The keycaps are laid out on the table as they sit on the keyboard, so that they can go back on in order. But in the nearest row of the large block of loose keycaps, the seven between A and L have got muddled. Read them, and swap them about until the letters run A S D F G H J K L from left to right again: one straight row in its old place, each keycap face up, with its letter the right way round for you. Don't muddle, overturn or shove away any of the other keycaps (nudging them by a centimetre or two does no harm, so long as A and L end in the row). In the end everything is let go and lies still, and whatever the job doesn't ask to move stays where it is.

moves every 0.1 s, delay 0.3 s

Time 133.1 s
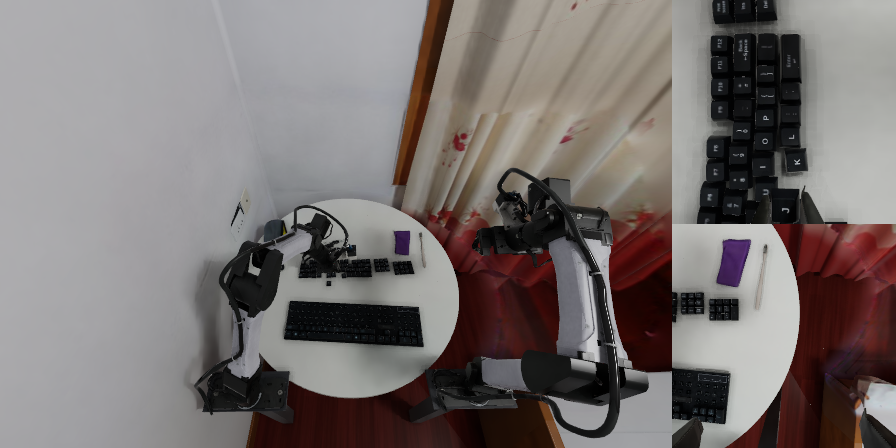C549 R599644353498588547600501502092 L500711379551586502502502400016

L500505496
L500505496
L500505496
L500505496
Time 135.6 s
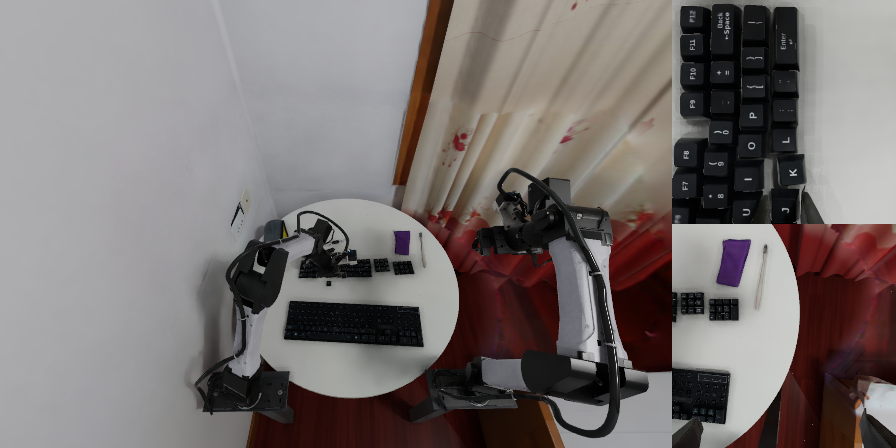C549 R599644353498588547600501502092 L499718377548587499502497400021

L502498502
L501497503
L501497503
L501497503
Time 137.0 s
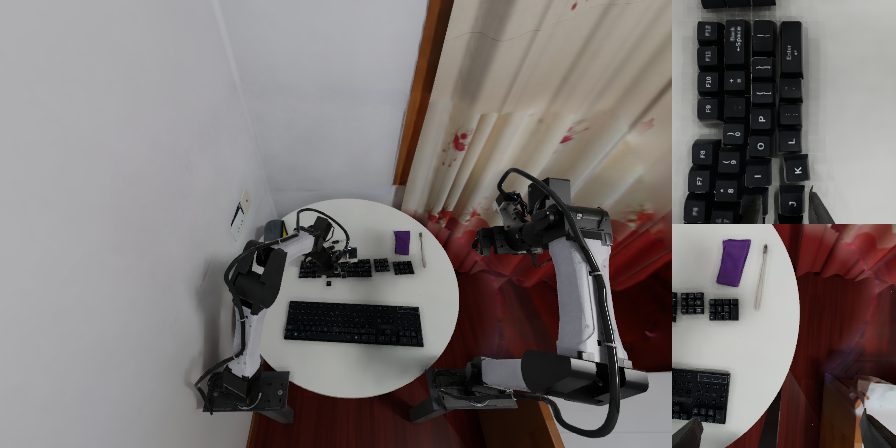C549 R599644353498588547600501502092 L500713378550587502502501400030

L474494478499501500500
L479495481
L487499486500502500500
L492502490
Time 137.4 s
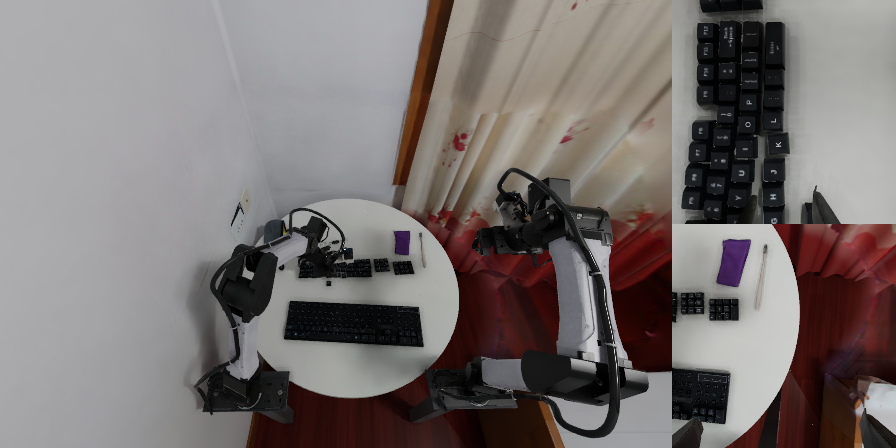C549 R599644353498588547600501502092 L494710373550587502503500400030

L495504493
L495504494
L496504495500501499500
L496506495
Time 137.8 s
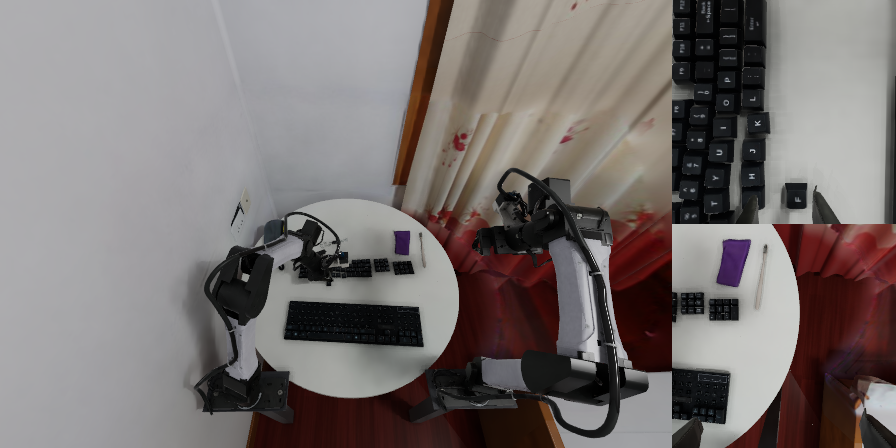C549 R599644353498588547600501502092 L492711370549587500502499400030

L495509495
L495512494
L494512493
L494510493
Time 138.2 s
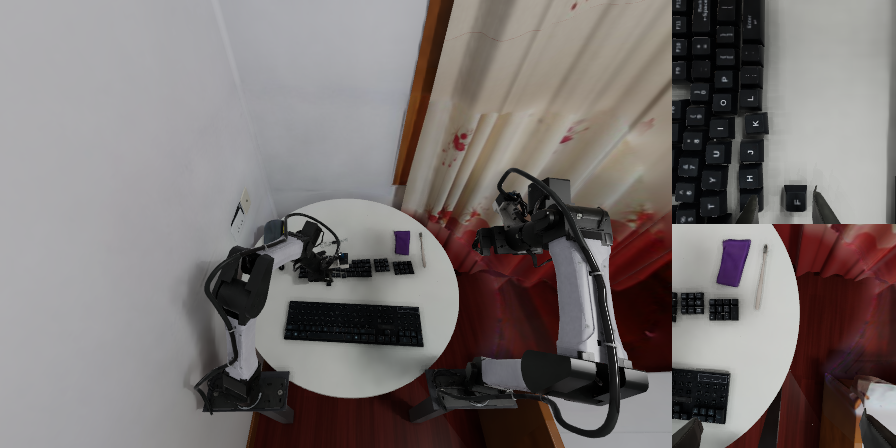C549 R599644353498588547600501502092 L492712371550587501502500400030

L495508493
L495507493
L495507493
L496505495
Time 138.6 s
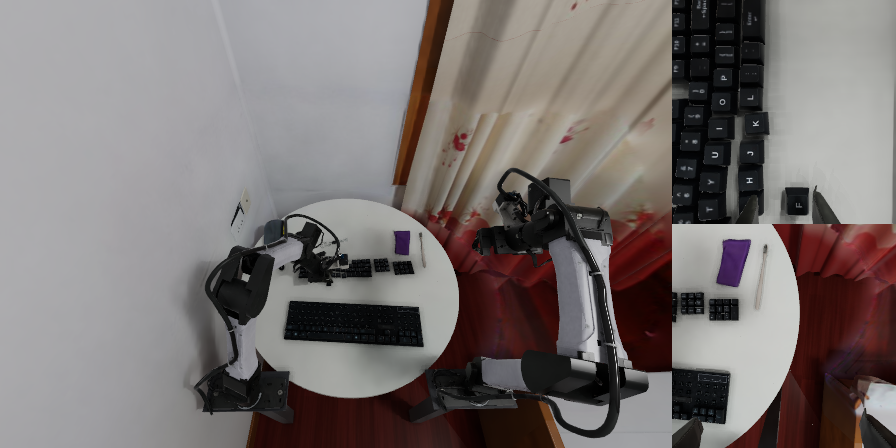C549 R599644353498588547600501502092 L492713371550587501502500400030

L498502498
hold
hold
hold
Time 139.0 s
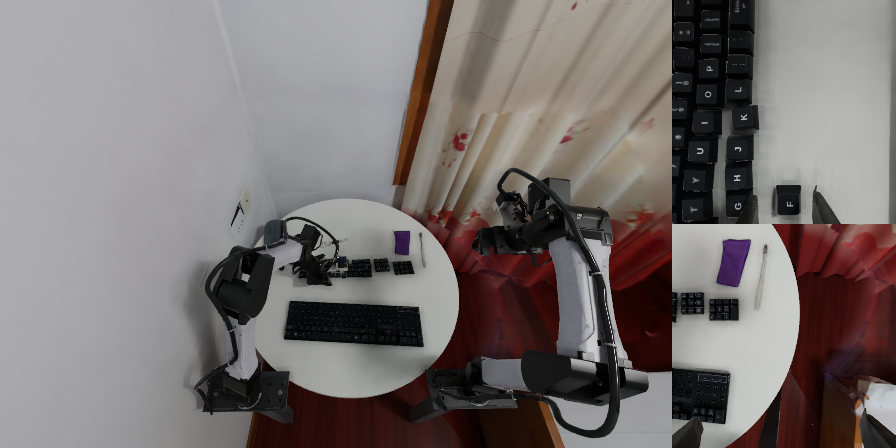C549 R599644353498588547600501502092 L491715369550587500501499400030

L499502500499500501500
L499504499
L499507499498500502500
L499508498498499502500
L499507499
L499504499
L499504499
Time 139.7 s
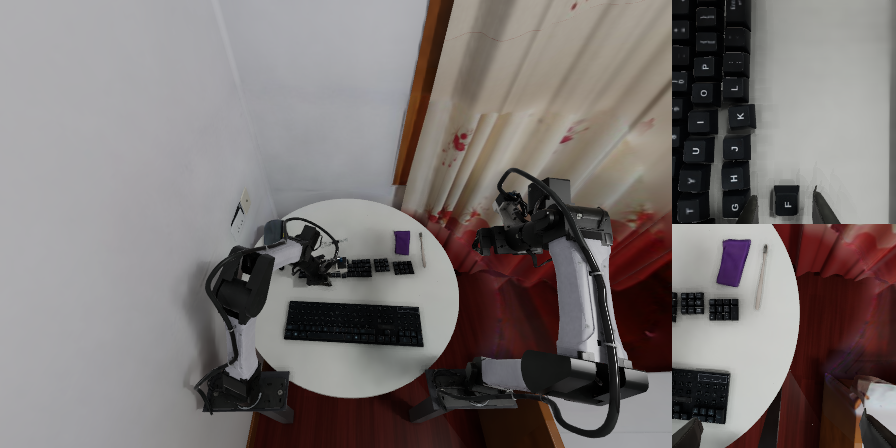C549 R599644353498588547600501502092 L491716368549587499501498400030

L499504499
L499504500
L499503500
L500502500
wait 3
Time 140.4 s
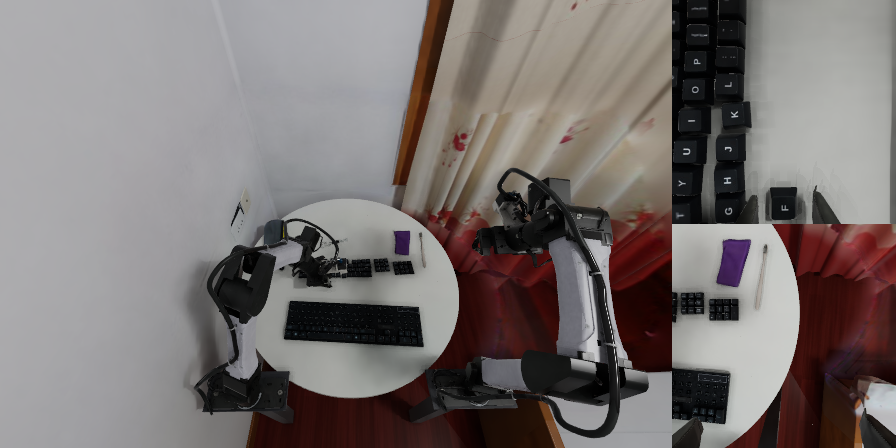C549 R599644353498588547600501502092 L491717368549587498501497400030

hold
L500500501500500500495
L500500501500500500495
L500499500500501499492
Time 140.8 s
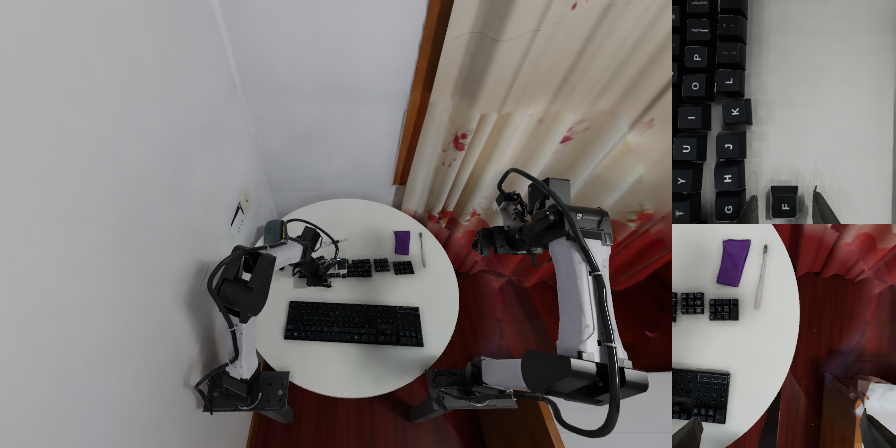C549 R599644353498588547600501502092 L490717368548588499502497400030

L501499500500501499492
L501499500500501499492
L501499500500501499492
L501498500500501499493
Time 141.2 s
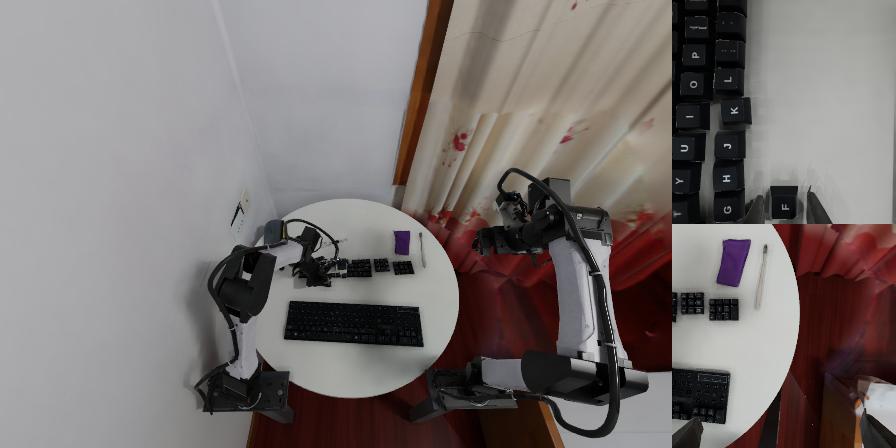C549 R599644353498588547600501502092 L490717368548588498502497400019

L502498500500501499495
L502498500500501499495
L501498500500501499495
L501498501500501499506
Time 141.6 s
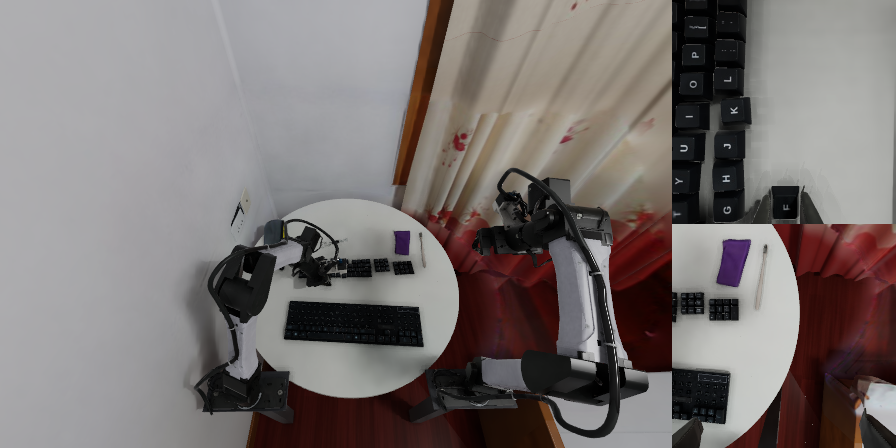C549 R599644353498588547600501502092 L490717368548588498502497400015

L501498501
L503488506504500499500
L504479510506500498500
L504473510508499497500
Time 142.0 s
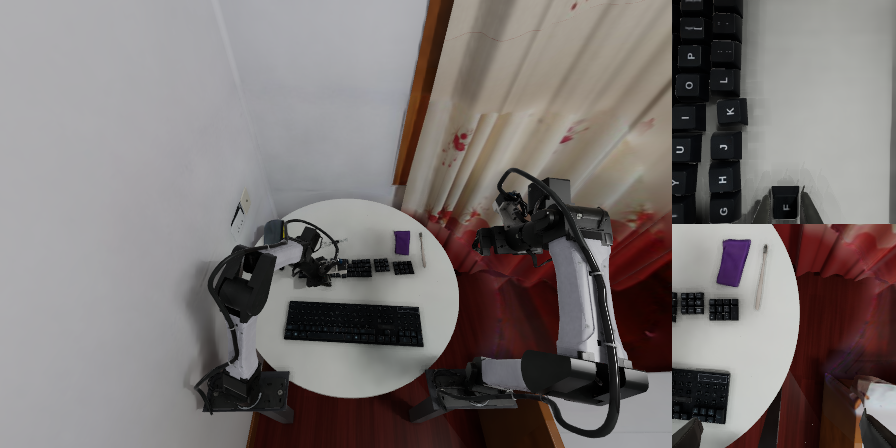C549 R599644353498588547600501502092 L491717368549587497501496400015

L504469510509499496500
L500470511508499497500
L497475513506499498500
L492482518503500499500
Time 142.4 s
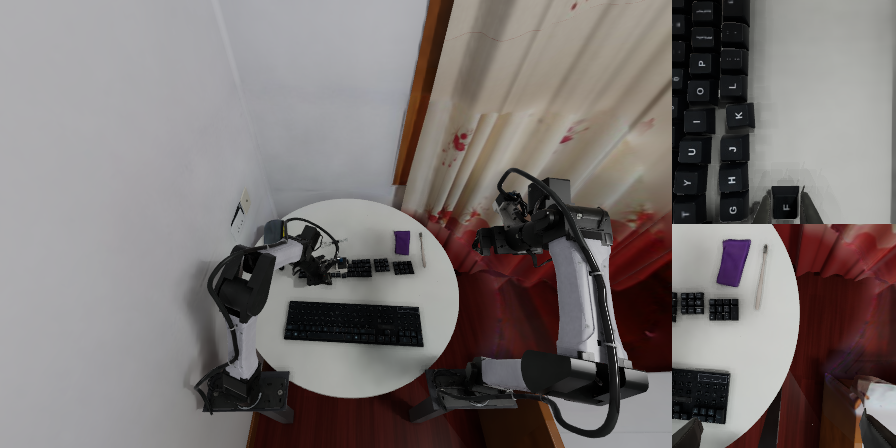C549 R599644353498588547600501502092 L491714369550587500501499400015

L488486523
L488492523502500500500
L488500517
L491502512
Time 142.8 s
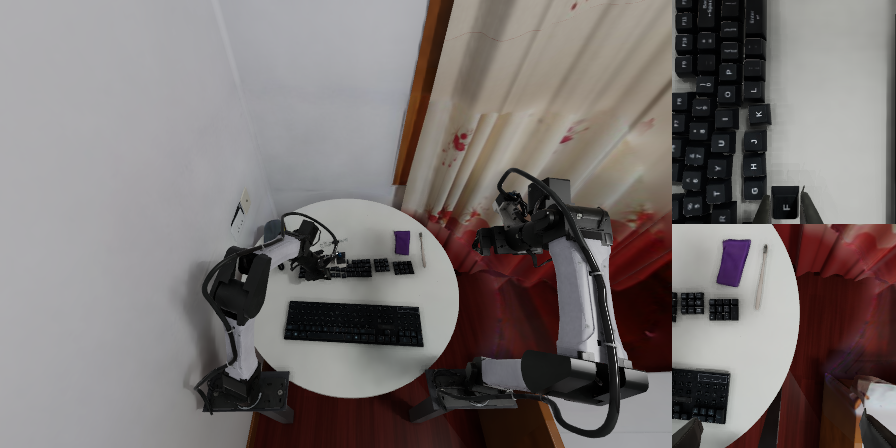C549 R599644353498588547600501502092 L489709374551586502502502400015

L494502509
L497504506
L498506504
L499508504
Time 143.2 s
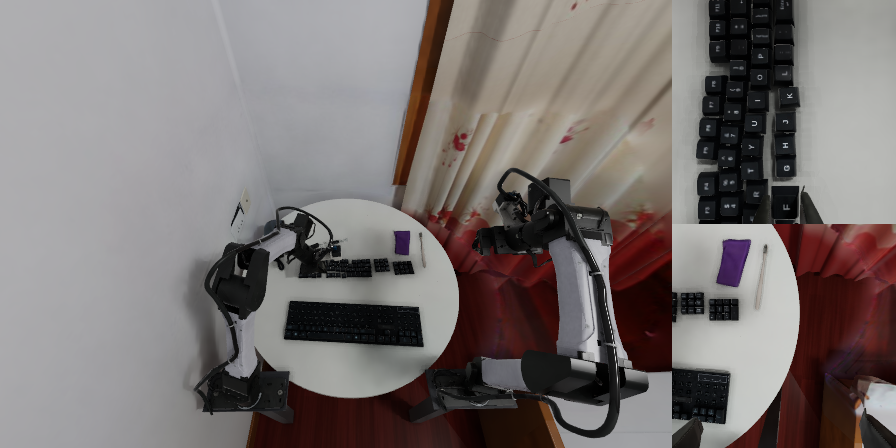C549 R599644353498588547600501502092 L486709377550587502501501400015

L498508503
L498507501
L497506499
L497505498
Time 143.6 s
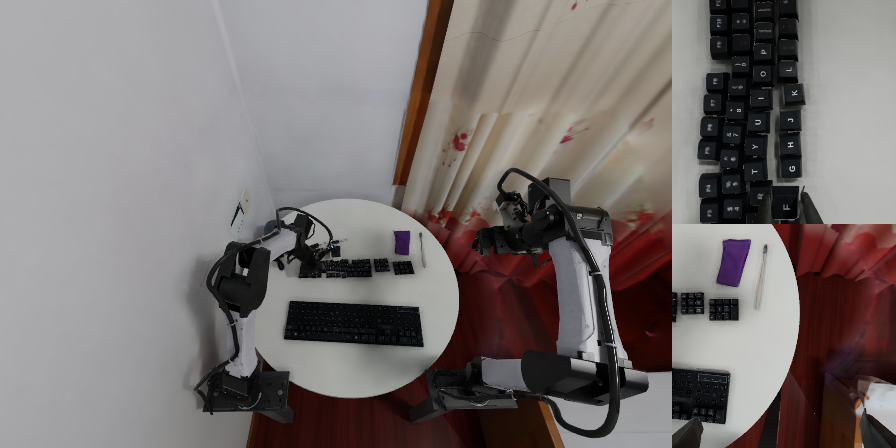C549 R599644353498588547600501502092 L487711378550587502501502400015

L496506498
L497506498
L497506498
L496505497
L497504497
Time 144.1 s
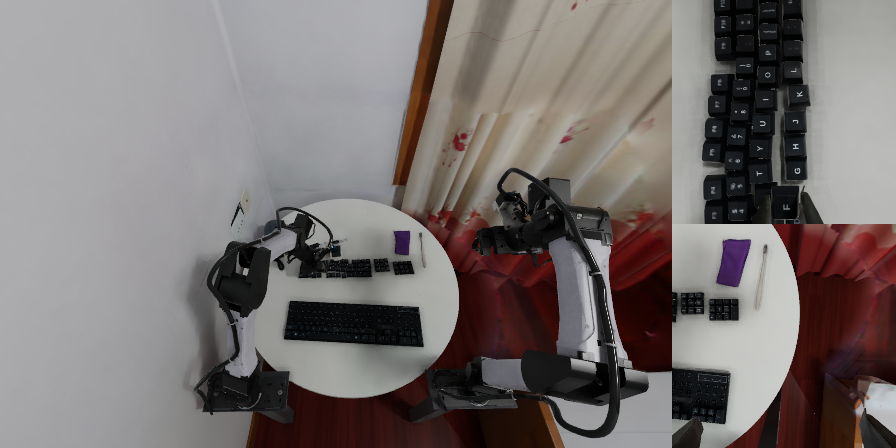C549 R599644353498588547600501502092 L487711379550586503501503400015

L498502498
hold
hold
hold
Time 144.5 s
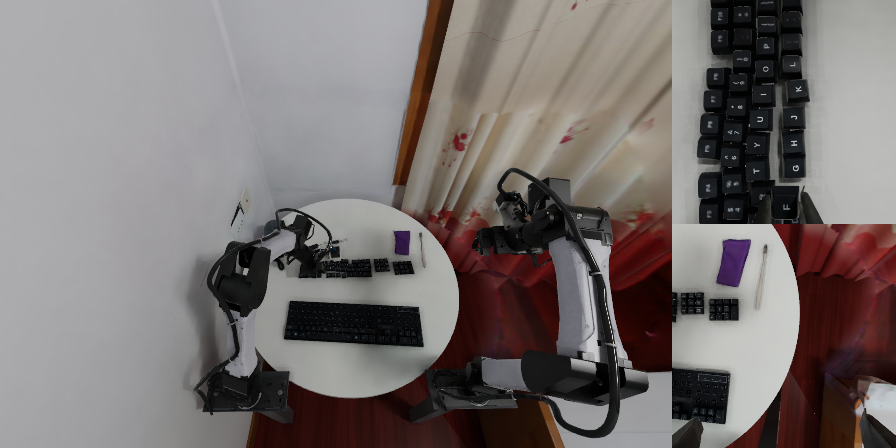C549 R599644353498588547600501502092 L486712378550587502501502400015

L500504499498500500500
L500506499
L499509498497500501500
L499508498
L499508498498500501500
L499508498497500501500
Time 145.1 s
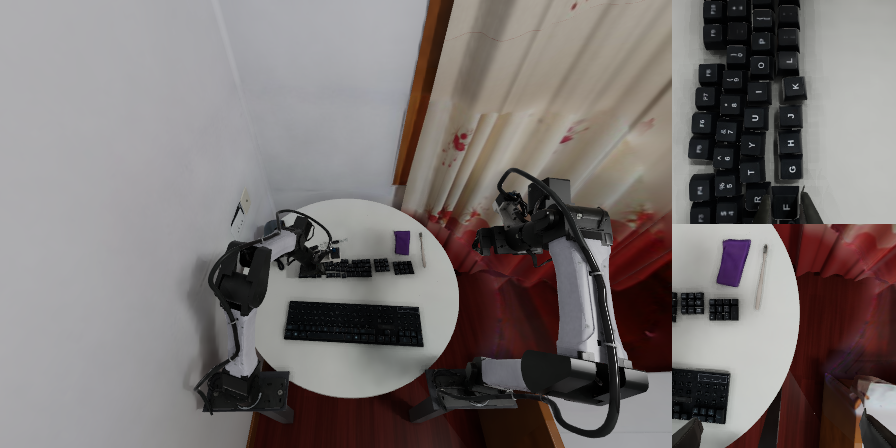C549 R599644353498588547600501502092 L486714378550587500501500400015

L500506499
L500503500
hold
hold
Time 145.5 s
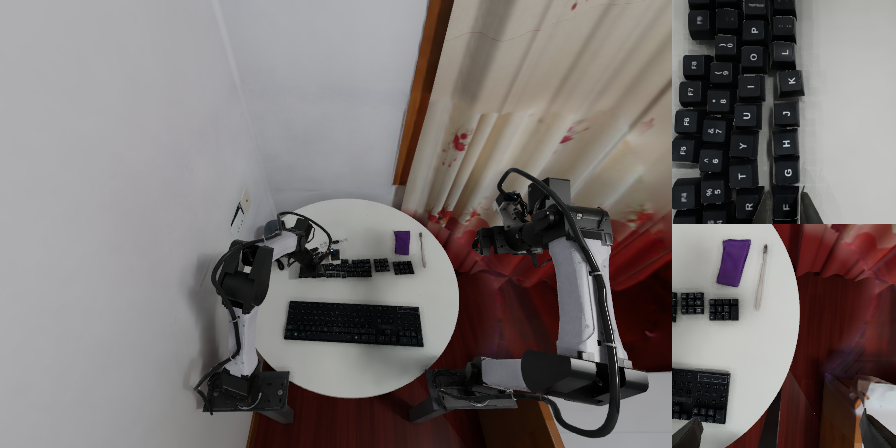C549 R599644353498588547600501502092 L485717377549587498501497400015

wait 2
L500499501
L501498502
L501498502
L501498502
L501499502
L501499502
hold
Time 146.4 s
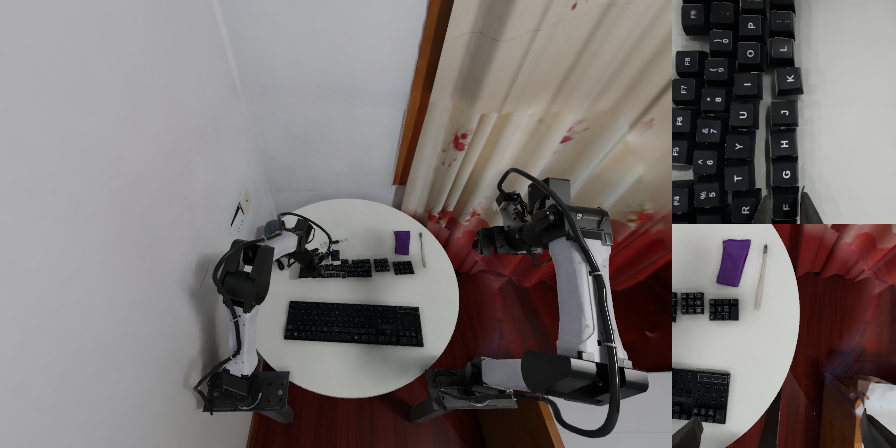C549 R599644353498588547600501502092 L485717377549587498501496400015

L500499501501500500514
L500499501501500500506
hold
hold
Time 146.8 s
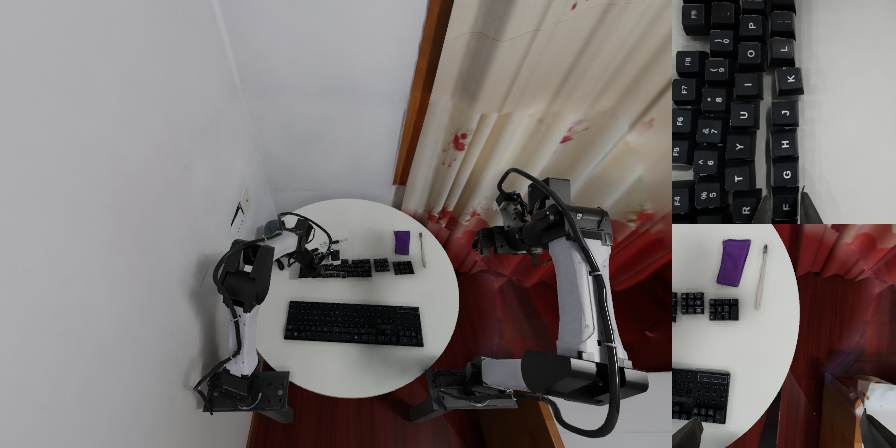C549 R599644353498588547600501502092 L485717377549587497501496400020

hold
hold
hold
hold
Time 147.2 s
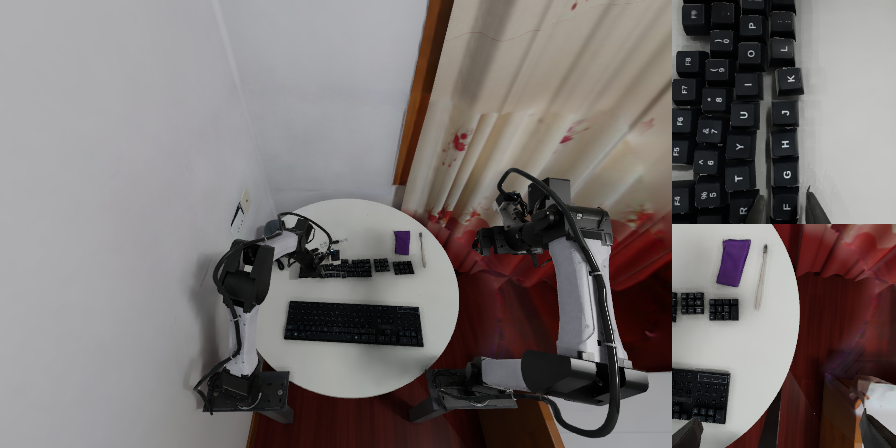C549 R599644353498588547600501502092 L485717377549587498501496400022

hold
L501490504503500499500
L502480507506500498500
L503473508508500498500
L503465510510500497500
L503462509510500497500
L503464508510500497500
L500468502507500498500
L497471496505500498500
L490473483502500499528
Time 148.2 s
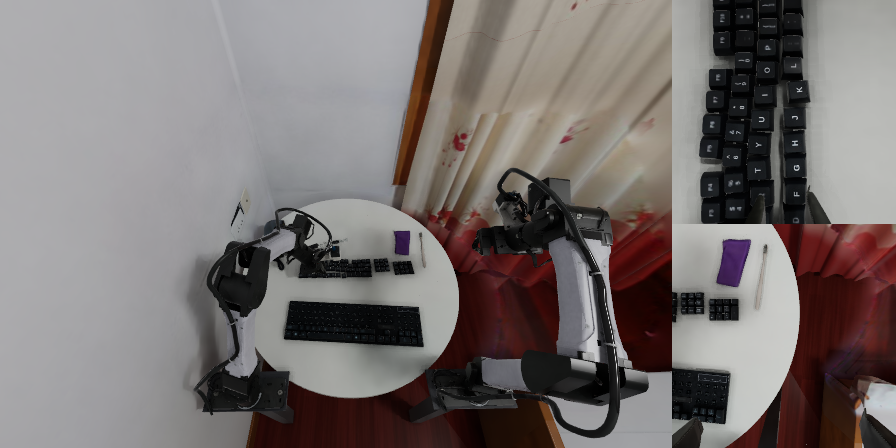C549 R599644353498588547600501502092 L486710379551586504501504400022

L485476474500500500528
L483481470498500501514
L488488479
L490496481498500501540
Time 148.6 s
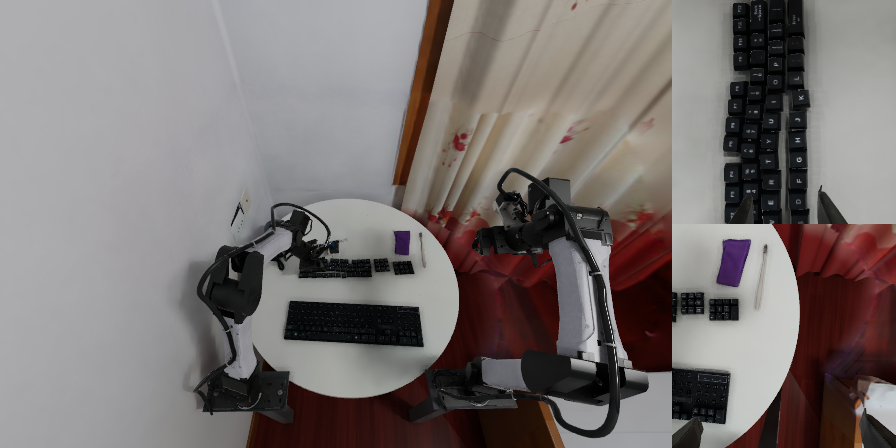C549 R599644353498588547600501502092 L484702376552585507502507400049

L489501480496500501540
L489501479495500501522
L490499482497500501500
L492498484498500501500
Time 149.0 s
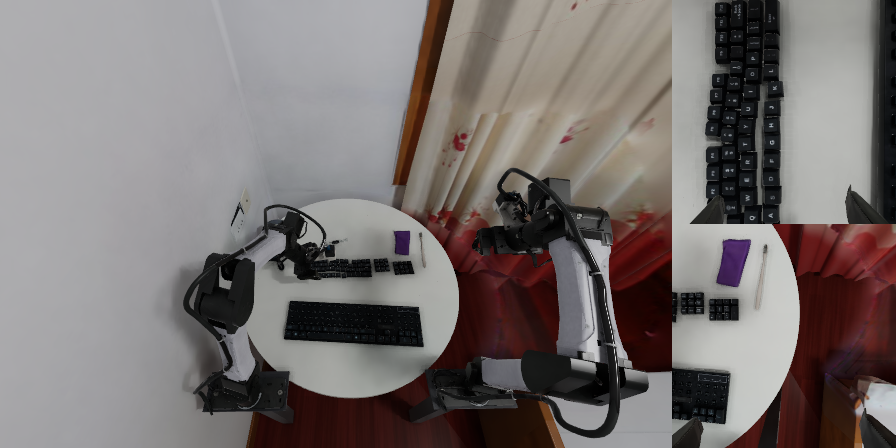C549 R599644353498588547600501502092 L482701371551586504502504400088

L492498484498500501500
L492498485497500501500
L492499486
L492499486498500501500
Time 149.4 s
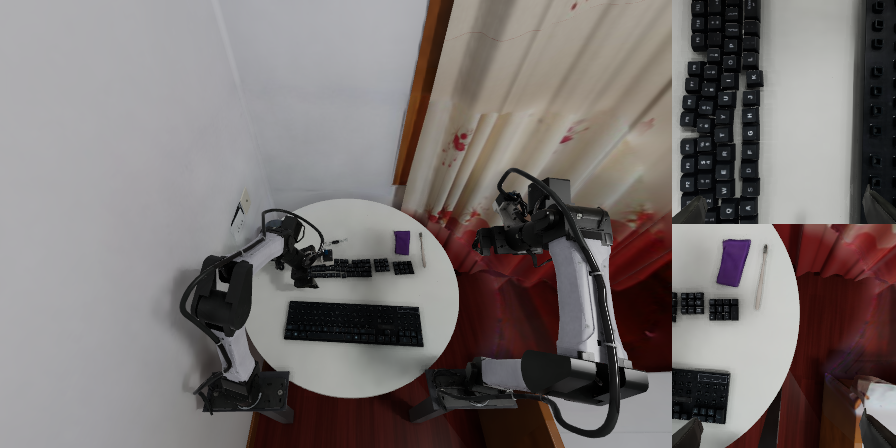C549 R599644353498588547600501502092 L480701367550587502502501400091

L494498488
L495497491
L496497493
L496497493
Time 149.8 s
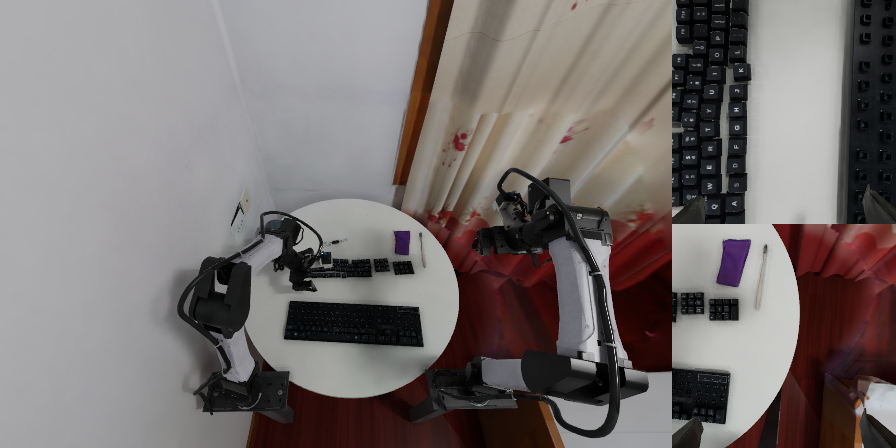C549 R599644353498588547600501502092 L479702365549587500502499400091

L496497493
L496497493
L496497495
L497499497
L499501498
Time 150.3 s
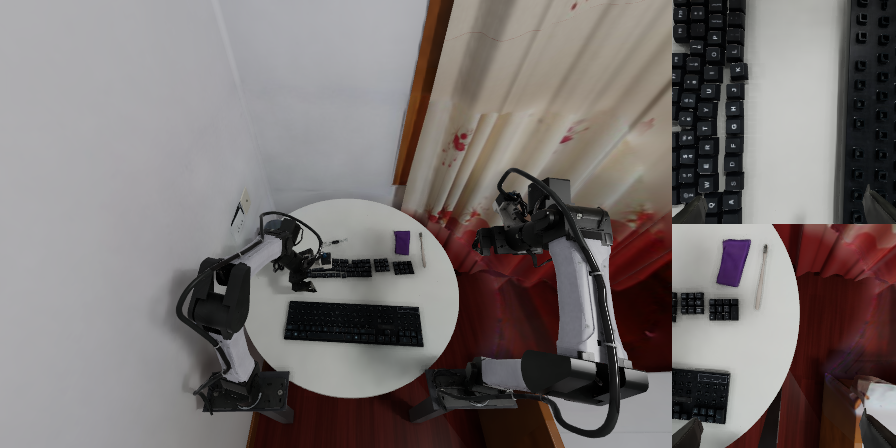C549 R599644353498588547600501502092 L478701364549587500502499400091

L499501498
hold
hold
hold
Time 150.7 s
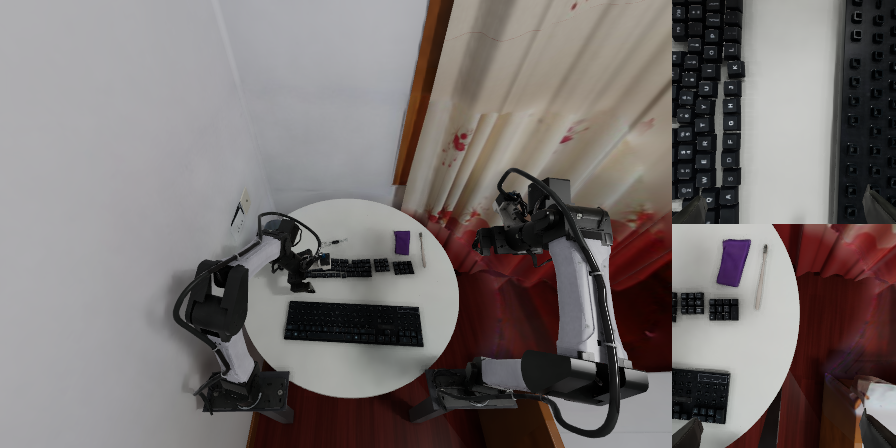C549 R599644353498588547600501502092 L478701363549587500502499400091

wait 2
L513505506500500500495
L527509512500500499495
L526510512499500500492
L533513516498499500492
L537512521499498500492
